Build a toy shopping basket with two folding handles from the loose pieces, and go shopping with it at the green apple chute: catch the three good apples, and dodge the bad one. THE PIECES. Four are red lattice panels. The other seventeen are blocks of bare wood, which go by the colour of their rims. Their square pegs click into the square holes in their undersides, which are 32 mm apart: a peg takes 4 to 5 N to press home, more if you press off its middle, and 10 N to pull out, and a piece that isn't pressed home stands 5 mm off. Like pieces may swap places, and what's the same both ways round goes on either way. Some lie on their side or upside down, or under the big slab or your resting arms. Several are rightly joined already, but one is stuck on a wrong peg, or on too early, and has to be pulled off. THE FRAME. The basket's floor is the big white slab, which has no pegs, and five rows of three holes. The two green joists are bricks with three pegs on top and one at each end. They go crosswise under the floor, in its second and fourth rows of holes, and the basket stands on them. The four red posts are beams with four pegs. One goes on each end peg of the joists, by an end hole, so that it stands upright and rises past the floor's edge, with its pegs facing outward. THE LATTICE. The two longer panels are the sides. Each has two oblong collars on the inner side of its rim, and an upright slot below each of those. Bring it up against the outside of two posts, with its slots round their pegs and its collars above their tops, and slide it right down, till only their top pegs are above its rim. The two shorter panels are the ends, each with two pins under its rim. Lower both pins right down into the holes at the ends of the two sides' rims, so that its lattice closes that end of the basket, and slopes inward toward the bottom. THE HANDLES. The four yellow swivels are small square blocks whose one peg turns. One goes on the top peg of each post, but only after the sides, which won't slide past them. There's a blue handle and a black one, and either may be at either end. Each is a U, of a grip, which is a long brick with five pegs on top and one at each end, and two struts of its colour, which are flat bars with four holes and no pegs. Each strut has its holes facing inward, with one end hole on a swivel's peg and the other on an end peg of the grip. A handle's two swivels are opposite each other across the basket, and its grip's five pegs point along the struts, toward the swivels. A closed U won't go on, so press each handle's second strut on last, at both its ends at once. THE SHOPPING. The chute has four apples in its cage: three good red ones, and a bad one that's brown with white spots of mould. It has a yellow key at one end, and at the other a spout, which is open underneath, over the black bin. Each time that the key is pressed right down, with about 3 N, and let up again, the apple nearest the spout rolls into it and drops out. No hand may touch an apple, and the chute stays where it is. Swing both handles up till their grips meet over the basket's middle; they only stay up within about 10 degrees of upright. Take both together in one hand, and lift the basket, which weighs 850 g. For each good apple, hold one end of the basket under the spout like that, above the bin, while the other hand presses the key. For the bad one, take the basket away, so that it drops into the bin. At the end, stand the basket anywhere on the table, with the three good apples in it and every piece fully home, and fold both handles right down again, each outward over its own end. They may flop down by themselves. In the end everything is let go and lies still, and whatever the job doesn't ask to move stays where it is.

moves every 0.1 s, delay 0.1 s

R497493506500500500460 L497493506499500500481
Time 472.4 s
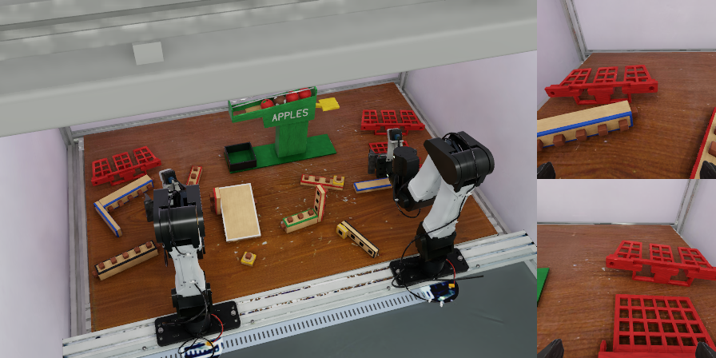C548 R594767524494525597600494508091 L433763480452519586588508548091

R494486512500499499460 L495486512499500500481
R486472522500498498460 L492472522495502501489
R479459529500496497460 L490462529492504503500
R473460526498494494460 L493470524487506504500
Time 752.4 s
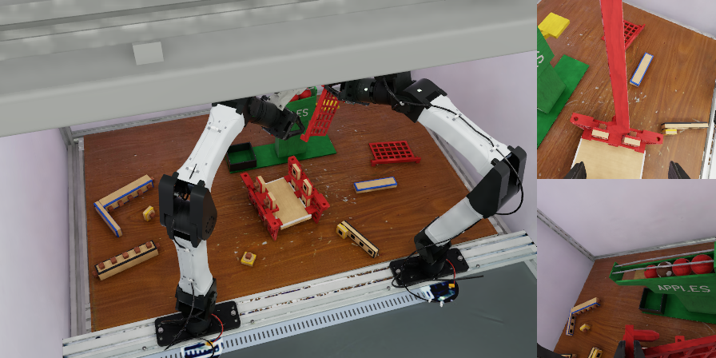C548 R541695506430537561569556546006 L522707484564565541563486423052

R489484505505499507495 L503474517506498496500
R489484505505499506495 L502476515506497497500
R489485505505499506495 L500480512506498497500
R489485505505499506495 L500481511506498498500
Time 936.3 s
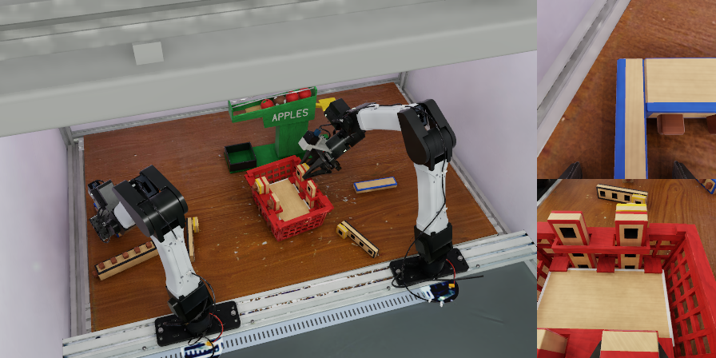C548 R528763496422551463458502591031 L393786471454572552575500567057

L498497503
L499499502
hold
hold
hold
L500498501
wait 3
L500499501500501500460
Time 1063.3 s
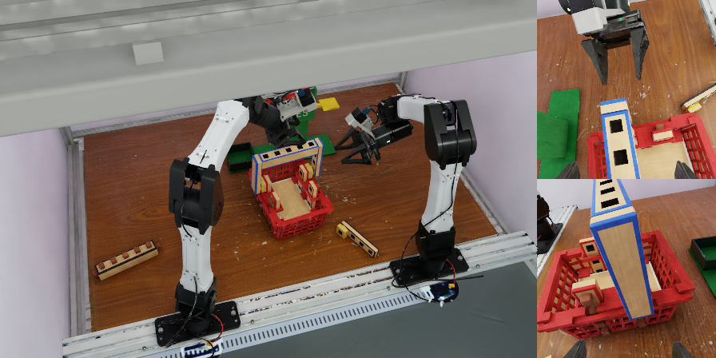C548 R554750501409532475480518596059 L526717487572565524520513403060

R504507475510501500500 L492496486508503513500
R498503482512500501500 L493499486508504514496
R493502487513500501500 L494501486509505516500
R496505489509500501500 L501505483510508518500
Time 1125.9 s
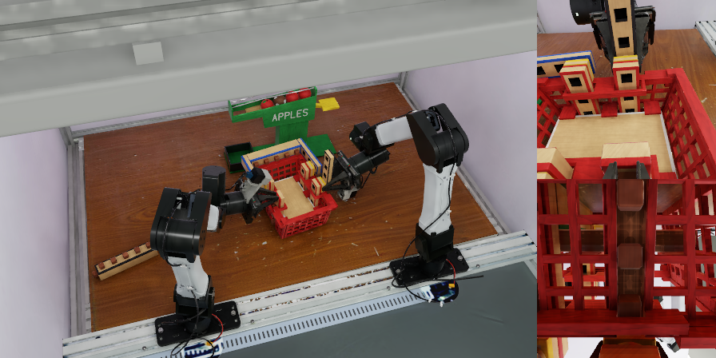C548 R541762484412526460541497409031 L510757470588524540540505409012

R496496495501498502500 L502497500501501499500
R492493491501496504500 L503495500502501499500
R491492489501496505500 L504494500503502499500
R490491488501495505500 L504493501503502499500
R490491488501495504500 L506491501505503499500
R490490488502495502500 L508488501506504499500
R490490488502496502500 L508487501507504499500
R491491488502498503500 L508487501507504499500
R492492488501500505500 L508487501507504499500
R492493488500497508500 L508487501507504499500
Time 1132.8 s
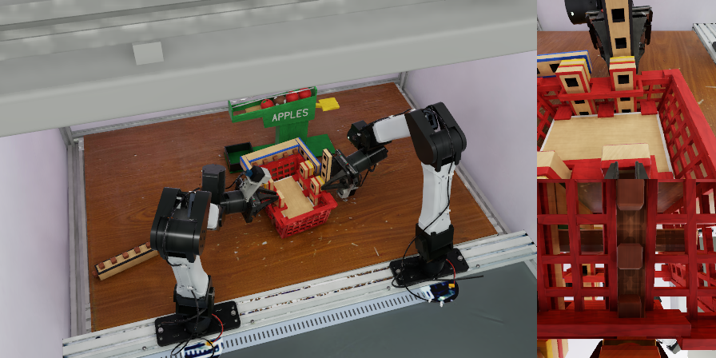C548 R540762484413527458543496410031 L510757470589525539540502408011

R492494485497497507500 L508487502508503499500
R491494487496493509500 L508487501508503499500
R490492488497489507500 L508487501508503499500
R490491487499488504500 L507487501508503499500
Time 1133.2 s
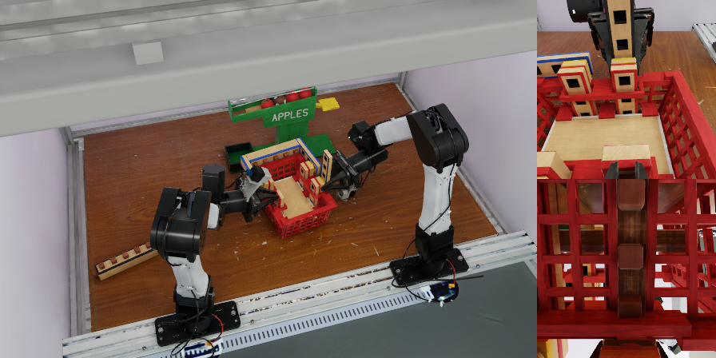C548 R540762484413526458542496409031 L510757470589525539540502408011

R492491485500493503500 L508488501508503499500
R493492482500497503500 L508487501508503499500
R493492482499498504500 L508487501508504499500
R493492483499498503500 L508487501508503499500
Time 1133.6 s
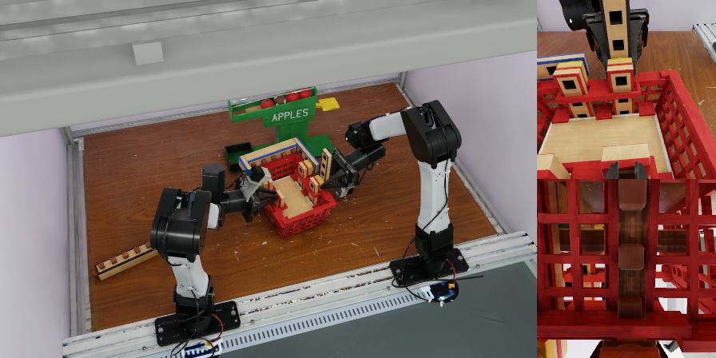C548 R540762485414526456545498411031 L510757470589525539540502408010

R493492483497497503500 L508488501508503499500
R493492483497496503500 L508488501508503499500
R493492483497496503500 L508487501508504499500
R493492483497496503500 L508488501508504499500
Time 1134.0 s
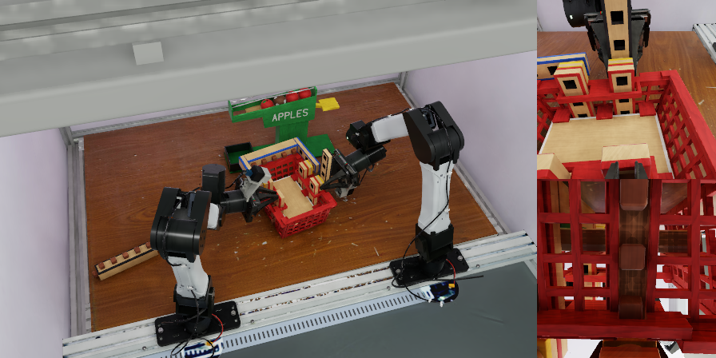C548 R540762485413526457544499410031 L510757470589525539540502408010

R493492483498496503500 L508488501508504499500
R493492483497496503500 L508487501508503499500
R496494487498497502500 L506491501506502499500
R497496491499498501500 L504494501504502499500
R498497494 L502496500503501500500
R498498494 L502496500503501500500
R499499496500499500500 L501498500502501500500
R500500499 L500500500501500500500
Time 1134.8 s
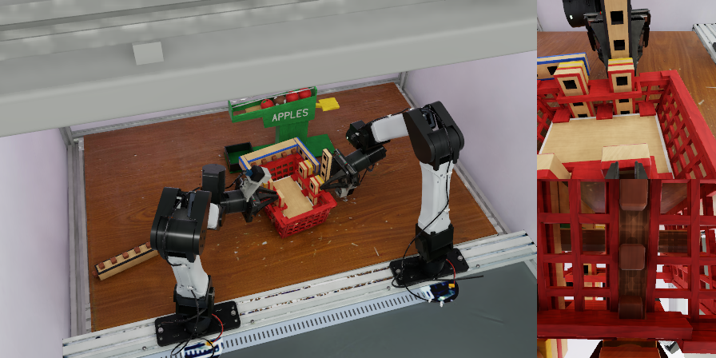C548 R540762485414526457544498410031 L510757470589525539540502408010

R501501501500501499500 L499502500500499500500
R502502504 L498504500499499501500
R502503503 L498504500
R502503502 L498504500
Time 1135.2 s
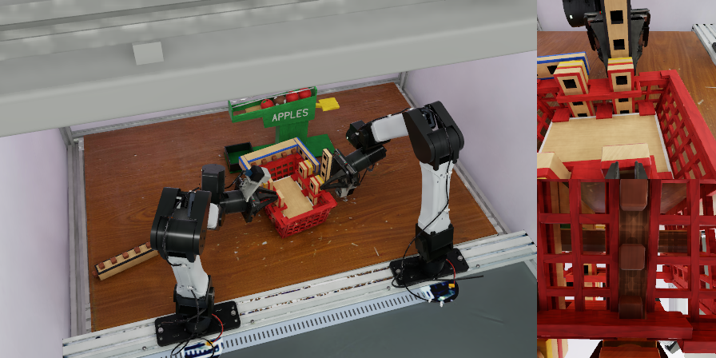C548 R540762485414526457544498410031 L510757470589525539540502408010

R501503502 L499504500
R501503502 L499504500
R501503502 L499504500
R501503502 L499504500
R501503502 L500504500
R501503502 L500504500
R501503502 L499504500
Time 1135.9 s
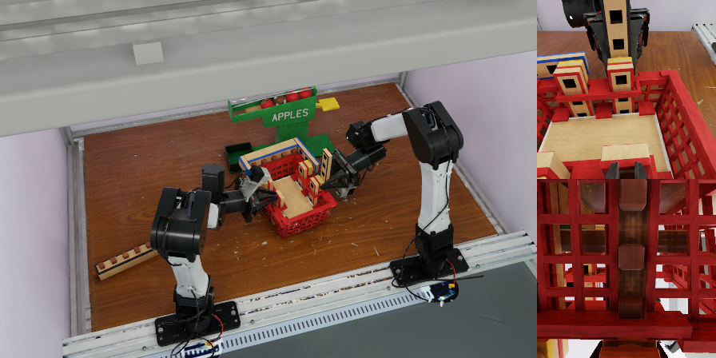C548 R540762485414526457544498410031 L510757470589525539540502408010

R501503501 L499504500
R501503501 L499504500
R501502501 L499504500
R500500501 L499501501
R499498501499500500500 L500498501499500500500
R499498502 L500498501
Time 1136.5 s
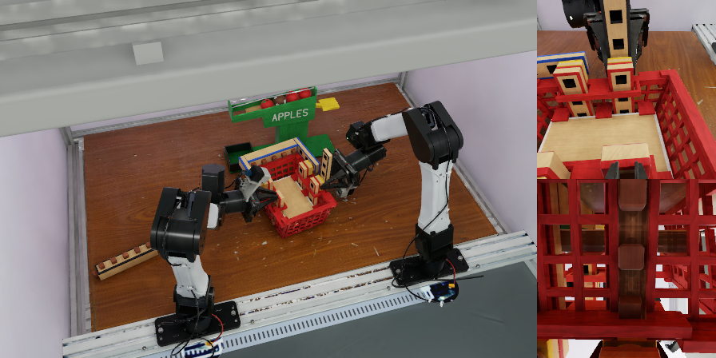C548 R540762485414526457544497410031 L510757470589525539539501408010

R500499502
R496496495499497501500 L503495501503501499500
R492494489499495502500 L506491501506502499500
R493494490499495502500 L505491502506502499500
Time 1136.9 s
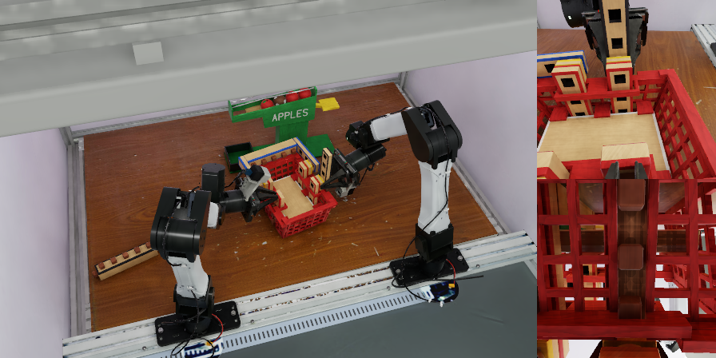C548 R540762485414526456544497410031 L510757470589525538539500408010

R491493487499494503500 L506489502508502499500
R489491483499493503500 L507486503509503499500
R488490481499492504500 L508485503510503499500
R488490480499492502500 L508485503510503499500
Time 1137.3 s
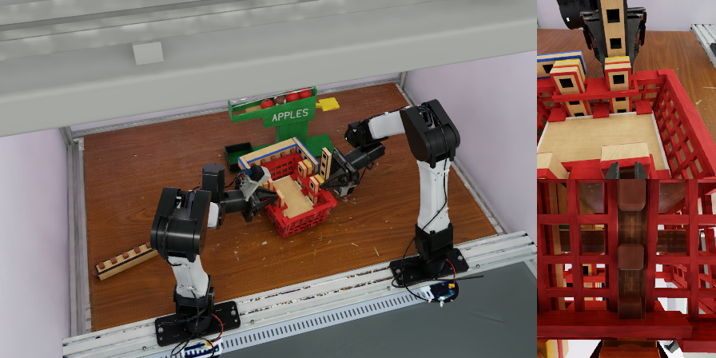C548 R540762486415527455546497411031 L510757470589525538539500408010

R488489480499493500500 L508485503510503499500
R489490480498496502500 L508485503510503499500
R491492479496499505500 L508485503510503499500
R491493480495497507500 L508485503510503499500
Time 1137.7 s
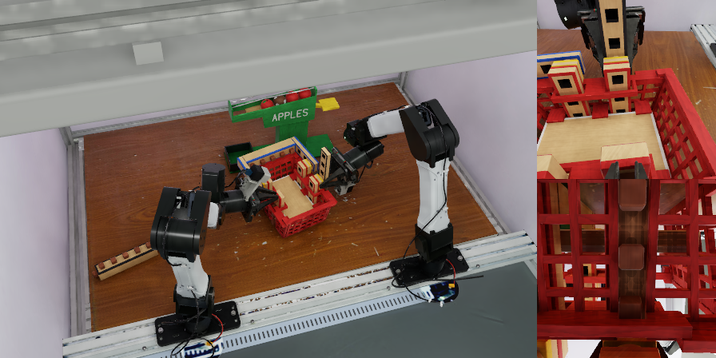C548 R539762486415528455546498411031 L510757470589525538539500408010

R490493482495493509500 L508485503510503499500
R489491483496490506500 L508486503510503499500
R489490483497488504500 L508485503510503499500
R490490481498492503500 L508485503510503499500
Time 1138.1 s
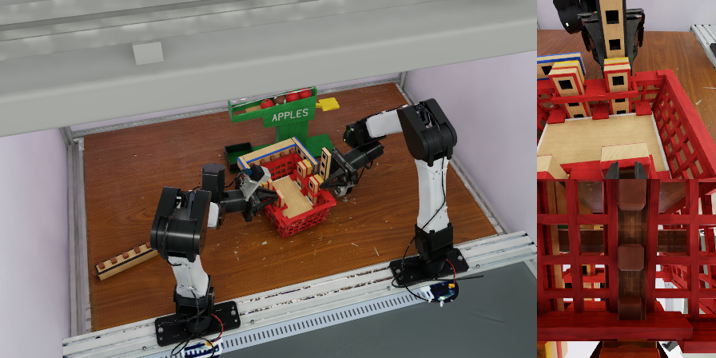C548 R539762486416526453548497412031 L510757470589525538539500408010

R491490480498497503500 L508486503510503499500
R492491478498498503500 L508486503510503499508
R492491479498497503500 L508486503509503499500
R491491480496496503500 L508486503509503499500
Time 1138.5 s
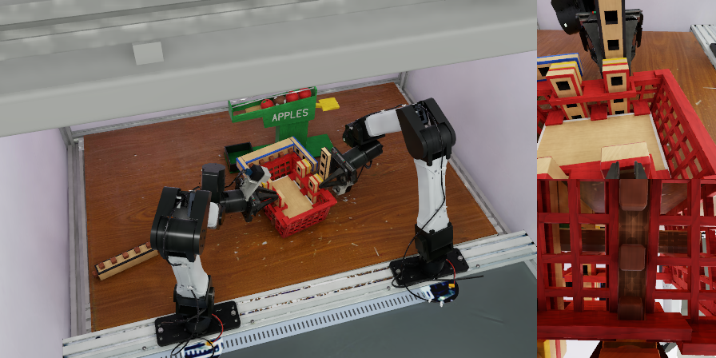C548 R539762486416527453549499413031 L510757470589525538539501408009

R491491479496496503500 L508485503509503499500
R491491479496496503500 L508486502509503499500
R492491480496496503500 L508486502509503499500
R492491480496496503500 L508485503509503499500
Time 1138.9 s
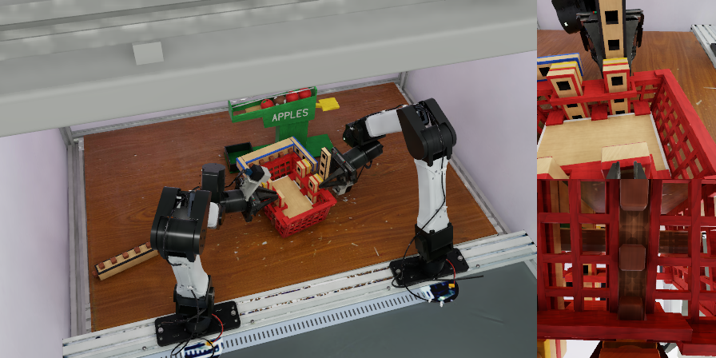C548 R539762486416527453548499412031 L510757470589525538539501408009

R492491479496496503500 L508485503509503499500
R494493485497497502500 L506489502507502499500
R496495489498498501500 L504493501505502499500
R497497492 L503495501504501500500
R498497492499498501500 L502496501503501500500
R499498495499499500500 L502498500
R500499497 L501499500501500500500
R501500499500500499500 L500501500500500500500
R501501501 L499503500499499500500
R502503502500501499500 L498505500498499501500
R502503502 L498504500498499501508
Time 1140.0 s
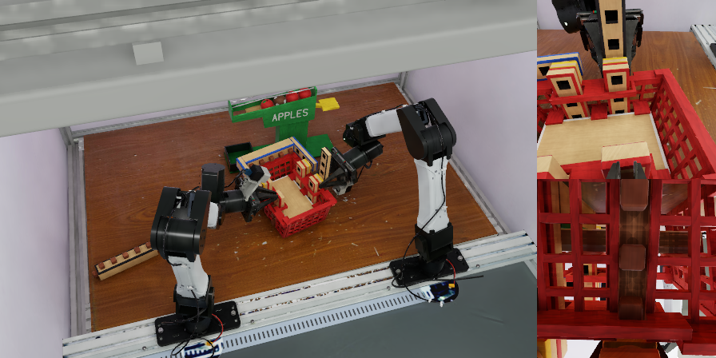C548 R539762486416527453548499412031 L510757470589525538539500408009

R502502501 L498504500
R501502501 L499504500
R501502501 L499504500
R501502501 L499504500
